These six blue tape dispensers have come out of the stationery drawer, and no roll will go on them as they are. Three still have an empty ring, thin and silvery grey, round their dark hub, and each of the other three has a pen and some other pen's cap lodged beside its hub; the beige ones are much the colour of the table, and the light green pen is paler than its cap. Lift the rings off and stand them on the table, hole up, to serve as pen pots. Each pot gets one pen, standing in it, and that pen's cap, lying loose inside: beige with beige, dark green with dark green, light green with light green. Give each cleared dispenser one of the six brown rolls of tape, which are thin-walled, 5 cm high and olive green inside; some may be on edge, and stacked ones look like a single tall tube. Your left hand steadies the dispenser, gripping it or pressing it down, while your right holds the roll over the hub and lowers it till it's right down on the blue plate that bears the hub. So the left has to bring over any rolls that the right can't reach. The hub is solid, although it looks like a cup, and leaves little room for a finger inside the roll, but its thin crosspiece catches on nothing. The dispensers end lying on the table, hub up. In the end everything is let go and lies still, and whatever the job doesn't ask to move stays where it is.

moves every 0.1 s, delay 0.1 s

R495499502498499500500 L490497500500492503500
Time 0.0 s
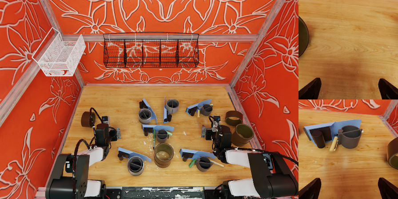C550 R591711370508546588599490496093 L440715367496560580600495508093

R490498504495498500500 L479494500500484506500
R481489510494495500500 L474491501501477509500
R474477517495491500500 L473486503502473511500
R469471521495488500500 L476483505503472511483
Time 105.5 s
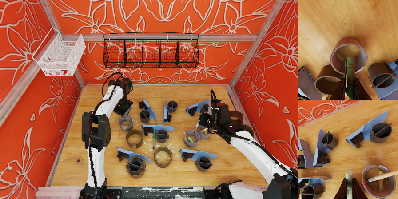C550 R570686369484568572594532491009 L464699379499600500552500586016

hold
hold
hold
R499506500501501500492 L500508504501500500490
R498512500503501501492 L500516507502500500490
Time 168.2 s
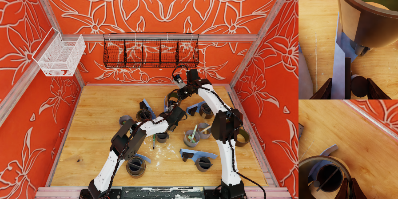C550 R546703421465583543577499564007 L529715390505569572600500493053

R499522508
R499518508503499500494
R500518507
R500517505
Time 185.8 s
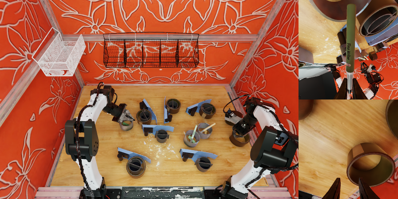C550 R622707351499600498585502553031 L477689366571570495538467586009

R501499492502502499500 L501487501498498495491
R501499493502502499500 L501488500498498495491
R500498494502502499500 L502486498498498495491
R499497496503501499500 L504485497499499495491
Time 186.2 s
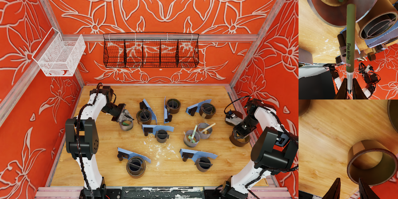C550 R623707350499600497586502551031 L475690367572569495536469588009

R499497497503501499500 L505484497499499496491
R499497497 L505484497499500496491
R499497498 L505484496499500496491
R499497498 L505484496499500496491
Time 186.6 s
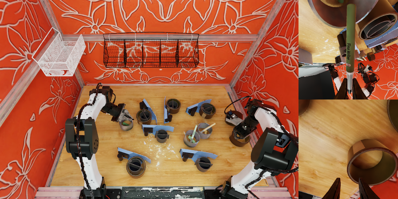C550 R622707349499600499586501551031 L475690368573568495535469588009

R499498499 L505486496500500497491
L503489496
L502492497
L502492498
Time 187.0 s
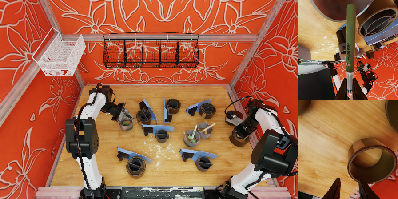C550 R622706349500600500586500551031 L476688367575566494534470589009

L501493499
L501494500
L500496500
hold
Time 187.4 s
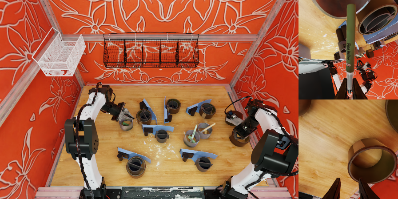C550 R622706349500600500586500551031 L476686367575566495534469589009

hold
hold
hold
R501505502 L497502496499506498491
R502510503501500499500 L495504492499513496491
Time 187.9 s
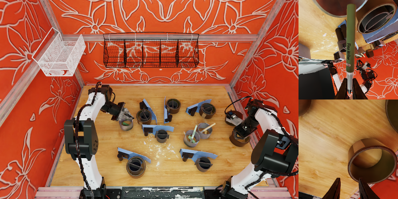C550 R622707349500600500586500550031 L476686366575566495535468588009

R502514503 L494510497499513496491
R501516502 L492522502498511497491
R502514503 L492533506497506498491
R502513503 L493536510497503499491
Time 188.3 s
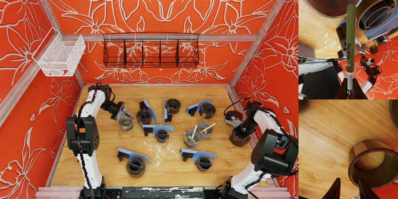C550 R622710349500600501586500550031 L475687367576564489542465584009

R502510503 L495529509
R502509503 L495530510
R501509502499500500500 L495529510
R501510501 L494531510
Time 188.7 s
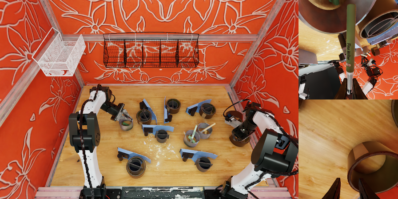C550 R622712349501600502586498550031 L474693369576564487543466583009

R501510500 L495527507
R501510500 L496525505
R501510500 L496524504
R501511500 L496525504497501500491
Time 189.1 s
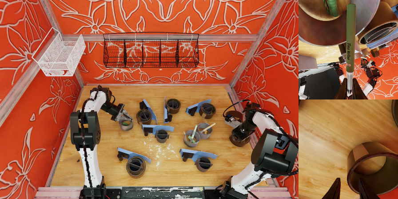C550 R622713349501600503586498550031 L473696372576564488543464583009

R500511500 L496527503496501500491
R501510500 L496524502496500500491
R500511500497500501500 L496522502497500500491
R500512499496500501500 L496521502497500500491
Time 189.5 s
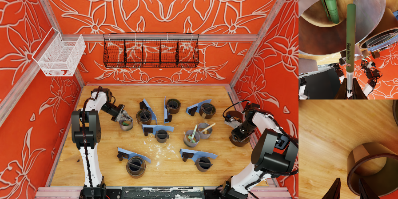C550 R622713349501600503586498550031 L473699372576564487543465583009

R500512498496500501500 L496522501496500500491
R500511498497500501500 L497521500496500500491
R500509499 L497519500496501500491
R500508499 L497517499497501500491
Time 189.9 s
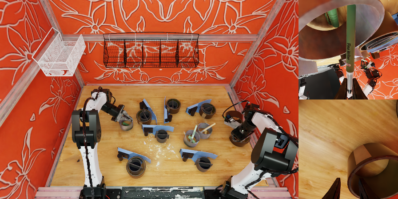C550 R622715349500600502586499550031 L472700373576564487543466583009

R500507500 L497517499497501500491
R500507500 L497516499497500500491
R500506499 L497514499497500500491
R501504500 L498510499
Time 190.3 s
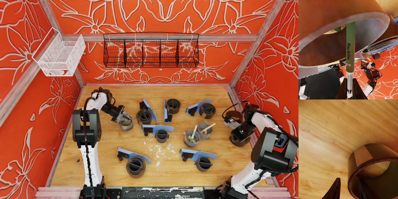C550 R622716349500600500586500550031 L472703373576563486543467584009

L499505498
L500503498
L500501498
hold
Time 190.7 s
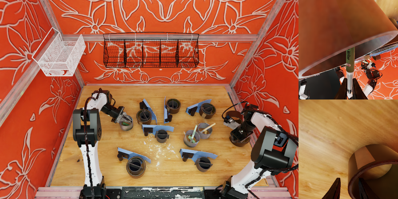C550 R622717349500600500586501550031 L472704373576563485543468584009

hold
hold
R500499500500499499470 L500500500500500500514
R500499500500499499470 L500500500500500500511
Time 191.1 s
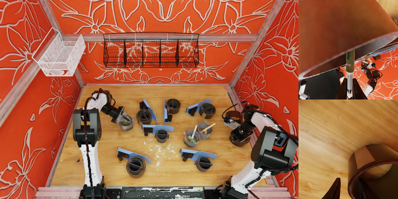C550 R622717349500600500587501550021 L472704373576563485543468584010

R500499500500499499490 L500500500500500500509
R500499500500500500495
R501499500500500500495
R501499500500500500495
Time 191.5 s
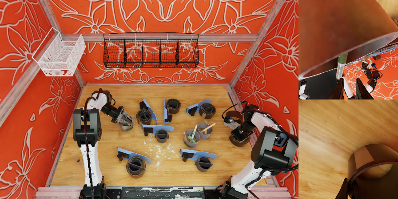C550 R622717349500600500587501550006 L472704373576563485543468584020

R498487496499500500495 L497486495
R496475492498500501495 L495473491499501500500
R494459492499497500495 L492461491501501501500
R493446493502495499495 L490449494505501502500
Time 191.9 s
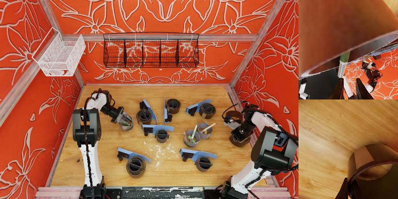C550 R622714348498600497587503550006 L471703371576562483543470585020

R488442494503489499495 L493451497513503505500
R482444493502483499495 L496458496519504508500
R474451493500479500495 L503472493522507510500
R470456492499477500495 L508484492525508512500
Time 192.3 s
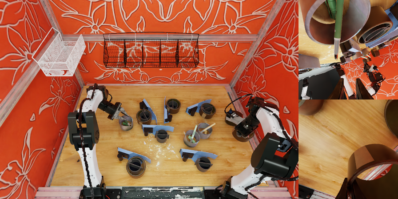C550 R618698348500600501580500560006 L469691371574567491546460579020

R467460493499476500495 L512494493526509513500
R465461494500475499495 L512496496527509513500
R463466495501474499495 L510495500528509513505
R462470495501474499495 L509493503529509513505
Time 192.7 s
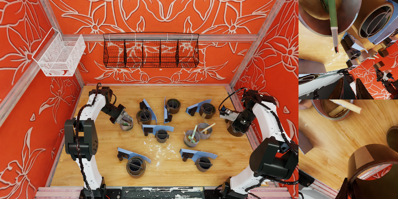C550 R608688349500600501563500578006 L474692365566575497558451566022

R462476495501474499495 L508493504530509513509
R462479496502474499495 L508492504530508513506
R462483496502474499495 L507492505531508513509
R462484497503474499495 L507490507531508513506
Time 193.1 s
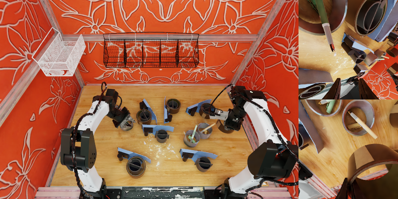C550 R597684349500600500543500590006 L477693362559581506568447550031

R463486498503474500495 L508490509532508513510
R463488498503474500495 L508489510532508513507
R463490499502474500495 L507489510532507512509
R462492499502474500495 L507487511532507512505
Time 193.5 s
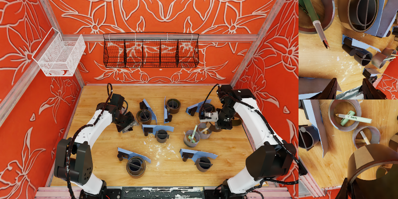C550 R584682349500600501517499598006 L480694358551584517578446531043

R462494500501474500495 L508486512533507512506
R463497500500474499495 L509485513533507511500
R463498500500474499495 L509484514533507511505
R462498500500474499495 L509483514534506510500
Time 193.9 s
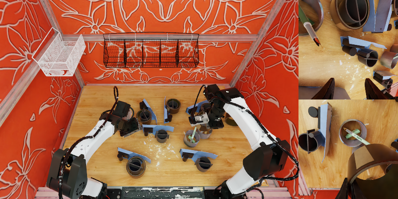C550 R570681349500600501487499599006 L484697354543585531587452509051

R462498500500474499495 L511481515534507510500
R461498500500474499495 L511481515535507509500
R460500500500474499495 L512481519535507508500
R460501499500474500495 L511483520535506507500
